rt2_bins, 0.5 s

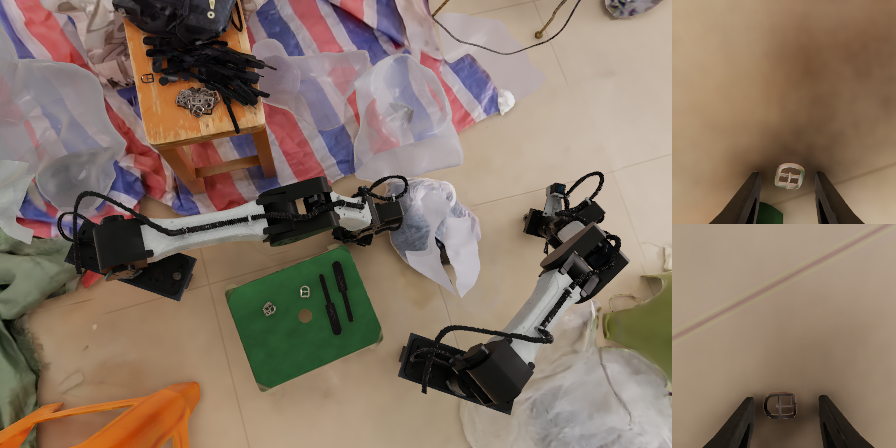R 467 -541 15, 41 3 -91, 11 -99 1, 46. L 252 -63 13, -1 1 -100, 7 -100 -1, 39. Camera -4 4 1239, 22 -2 -98, 32 -94 9

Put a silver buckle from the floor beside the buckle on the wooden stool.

0 128 128 128 127 128 128 130 128 128 128 128 128 128 148
